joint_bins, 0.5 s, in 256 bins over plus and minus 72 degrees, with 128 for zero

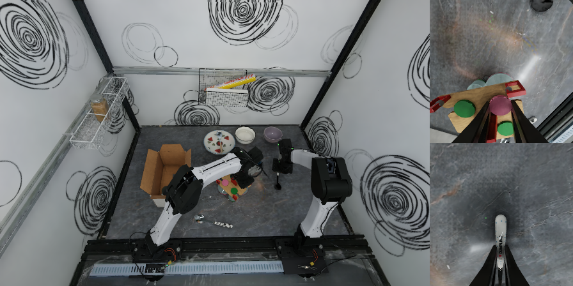R joints 0 109 65 -32 3 15, 383 -306 15, 25 -7 -97, -24 -97 1, 13. L joints -55 123 108 -64 0 4, 265 -76 98, 10 -17 -98, -85 -52 0, 34. Camera -138 82 884, 64 -3 -77, -2 -100 2

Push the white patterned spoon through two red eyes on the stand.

128 128 128 128 128 128 16 128 128 129 127 128 128 136
